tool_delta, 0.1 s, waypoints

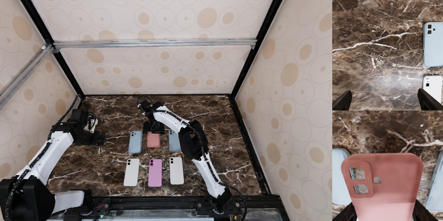R -76 813 494, -9 99 5, 100 9 2, 74. L -363 732 402, 3 95 32, 100 -3 -1, 94. Camera 885, 0 77 64, 100 0 0

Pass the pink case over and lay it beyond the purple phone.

R485523533488492501488 L492491504504495499501
